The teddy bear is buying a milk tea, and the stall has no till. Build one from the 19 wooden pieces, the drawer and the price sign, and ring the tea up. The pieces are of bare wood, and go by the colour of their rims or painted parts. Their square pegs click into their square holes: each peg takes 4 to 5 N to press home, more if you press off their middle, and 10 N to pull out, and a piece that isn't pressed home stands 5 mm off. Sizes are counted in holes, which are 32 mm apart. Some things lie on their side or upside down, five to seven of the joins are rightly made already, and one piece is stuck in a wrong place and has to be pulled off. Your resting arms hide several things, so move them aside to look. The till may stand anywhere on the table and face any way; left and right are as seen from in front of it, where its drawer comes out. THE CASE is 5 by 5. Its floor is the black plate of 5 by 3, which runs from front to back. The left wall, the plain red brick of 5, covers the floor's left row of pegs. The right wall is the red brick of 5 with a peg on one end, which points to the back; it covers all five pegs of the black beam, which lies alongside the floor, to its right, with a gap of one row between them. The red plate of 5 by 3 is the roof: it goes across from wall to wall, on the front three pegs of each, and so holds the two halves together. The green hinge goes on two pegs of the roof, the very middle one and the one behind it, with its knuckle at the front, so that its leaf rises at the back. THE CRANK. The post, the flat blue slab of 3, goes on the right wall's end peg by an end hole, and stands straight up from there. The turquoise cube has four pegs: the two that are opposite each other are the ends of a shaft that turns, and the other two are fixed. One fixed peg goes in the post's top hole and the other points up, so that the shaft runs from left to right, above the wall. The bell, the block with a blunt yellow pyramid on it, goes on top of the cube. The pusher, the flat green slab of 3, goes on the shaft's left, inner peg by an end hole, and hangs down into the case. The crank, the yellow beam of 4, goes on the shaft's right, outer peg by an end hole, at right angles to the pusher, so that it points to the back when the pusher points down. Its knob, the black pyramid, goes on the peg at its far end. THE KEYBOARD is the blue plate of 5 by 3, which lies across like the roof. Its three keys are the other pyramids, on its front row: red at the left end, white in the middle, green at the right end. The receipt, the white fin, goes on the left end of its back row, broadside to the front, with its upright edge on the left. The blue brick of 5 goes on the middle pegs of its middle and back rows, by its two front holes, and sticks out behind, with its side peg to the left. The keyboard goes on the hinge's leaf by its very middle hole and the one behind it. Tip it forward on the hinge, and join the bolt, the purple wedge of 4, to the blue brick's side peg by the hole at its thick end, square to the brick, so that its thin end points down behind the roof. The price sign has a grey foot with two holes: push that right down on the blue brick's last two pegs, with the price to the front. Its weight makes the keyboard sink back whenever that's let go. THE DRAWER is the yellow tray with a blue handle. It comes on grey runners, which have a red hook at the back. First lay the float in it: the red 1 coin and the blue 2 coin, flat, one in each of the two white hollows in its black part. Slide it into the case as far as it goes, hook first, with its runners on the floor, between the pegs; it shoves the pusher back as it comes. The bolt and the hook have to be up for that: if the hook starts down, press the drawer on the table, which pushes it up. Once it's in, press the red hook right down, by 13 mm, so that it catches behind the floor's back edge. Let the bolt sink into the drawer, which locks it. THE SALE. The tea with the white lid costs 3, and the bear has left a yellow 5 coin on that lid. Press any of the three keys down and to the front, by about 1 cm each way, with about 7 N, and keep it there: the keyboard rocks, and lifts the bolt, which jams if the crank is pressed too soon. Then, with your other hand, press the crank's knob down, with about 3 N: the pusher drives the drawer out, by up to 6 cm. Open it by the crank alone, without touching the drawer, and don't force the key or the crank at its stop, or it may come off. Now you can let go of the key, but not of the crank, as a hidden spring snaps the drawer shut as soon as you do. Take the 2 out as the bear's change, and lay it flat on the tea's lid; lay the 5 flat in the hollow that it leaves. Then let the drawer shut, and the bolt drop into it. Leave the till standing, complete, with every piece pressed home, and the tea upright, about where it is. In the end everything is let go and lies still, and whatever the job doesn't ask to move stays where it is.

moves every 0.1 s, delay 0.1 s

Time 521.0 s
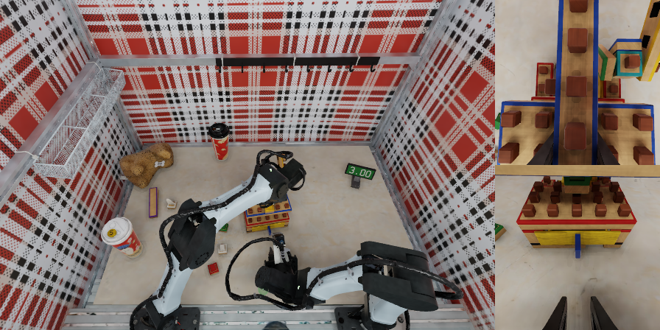C550 R525708334486550585599499517023 L518684373490587549598501517031

L499506499
L499506499
L499506499
L499505499
L499505499
L499505499
L499505499
L499505499
L499505499
L500503500
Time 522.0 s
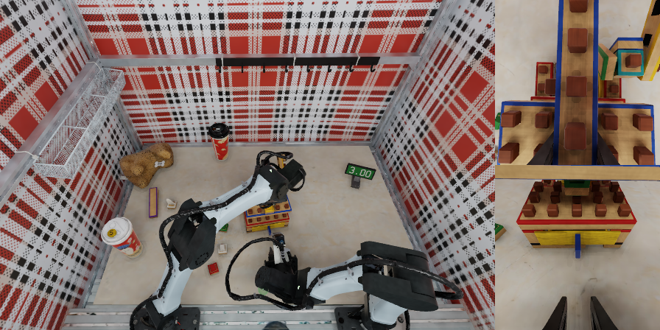C550 R525708334486550585599499517023 L518685373490587548598502517031

hold
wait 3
L500501500
L500503500
L500504500
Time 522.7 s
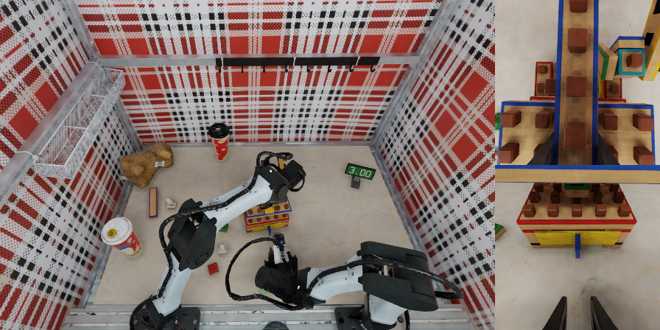C550 R525708334486550585599499517023 L518686373490587549598501518031

L499504500
L499504500
L499504500
L500504499
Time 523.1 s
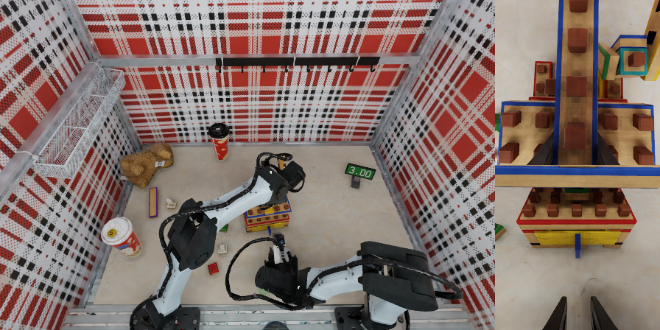C550 R525708334486550585599499517023 L518687373490587549598501518031

L501504499499500501490
L500503500
L500504500
L500504500
L500504500
L500504500
L500504500
L500504500
L500504500
L500504500
L500504500
L500504500
L500504500
L500504500
L501504500
L500503500
L500503500
L500503500
L500503500
L500503500
L500503500
L501504500
L500504500
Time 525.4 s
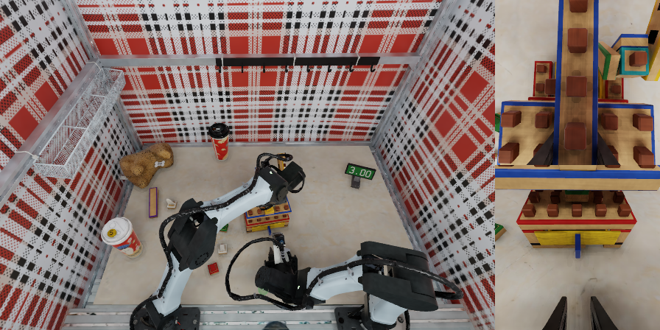C550 R525708334486550585599499517023 L518687373490587549598502518031

L500503500
L500502500
L500502500
L500502500
L500502500
L499508498498500501490
L497514498497501501490
L495525495495501503490
L493535492492501504490
L492542490491501505490
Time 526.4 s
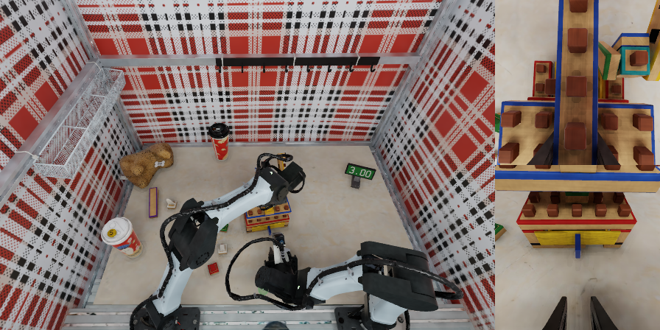C550 R525708334486550585599499517023 L518688373490587549598502518031

L491545489490501505490
L490548488489501506490
L489551487487501507490
L488553486486501508490
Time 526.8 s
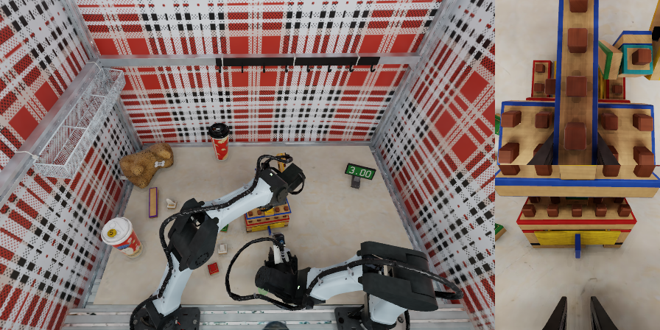C550 R525708334486550585599499517023 L518689373490586549598502517031

L487556485485501508490
L487557485485501508490
L486560484484501509490
L486563482483501509490
L485565481483501510490
L485565481483502510490
L485565481483501510490
L485564481483501510490
L485564481483501510490
L485564481482501510490
L485563481483502510490
L485563481483502510490
L485563481483501510490
L485563481482501510490
L485563481482501510490
L485563481483501510490
L485563481483501510490
L485563481482501510490
L485563481482501510490
L500500500500500500490
hold
L499502500
L499503500
L499503500
L499503500
L499503500
L499503500
L499503500
L499503500
L499503500
L499503500
L499503500
L499503499
L499503499
L499503499
L499503499
L499503500
L499503500
L499503499
L500503499
L499503500
L499503500
L500503499
L500502499
L499503499
L499503500
L499503500
L499503499
L500502500
L500501500
L500500500
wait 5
